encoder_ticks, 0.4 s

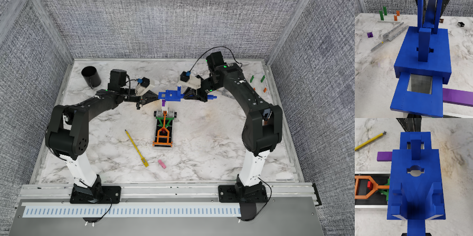R joints 17 109 96 -57 -45 -62, 374 -70 184, 4 74 -67, 100 -5 -1, 14. L joints -14 106 67 -3 63 40, 381 54 159, 10 -95 -30, -99 -11 -1, 0. Camera -144 -15 923, 48 -2 -87, -1 -100 2
2238,3292,3143,1400,1539,1342,14,1893,3256,2806,2012,2768,2498,0

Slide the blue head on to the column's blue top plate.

2231,3288,3125,1418,1526,1343,12,1888,3251,2792,2037,2757,2484,0
